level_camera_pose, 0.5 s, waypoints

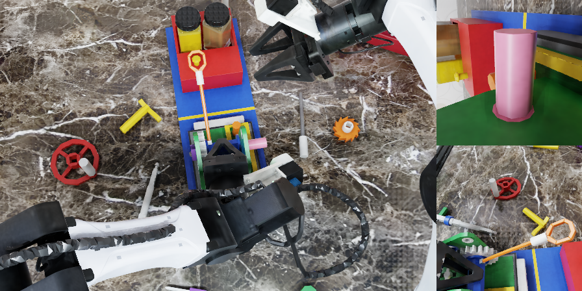R 58 629 370, -86 48 -16, -11 13 99, 43. L 3 774 285, -8 50 86, 9 87 -49, 25. Camera 853, -1 93 36, 100 1 0
R515657342414548484489513599043 L501694321492550586509587451025

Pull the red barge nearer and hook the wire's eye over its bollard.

R519689361414549513518504598043 L501694321492550586509587451022
